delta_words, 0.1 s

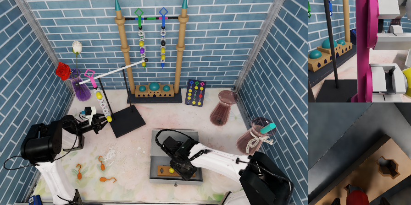R 103 799 255, 2 100 5, 68 2 -73, 43. L -264 704 506, 88 0 47, 47 -1 -88, 20. Camera 847, -2 76 65, 100 3 0

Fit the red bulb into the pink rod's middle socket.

R left 1 down 4 away 5 tipaway 2 cw 1 close 1 L right 0 close 11
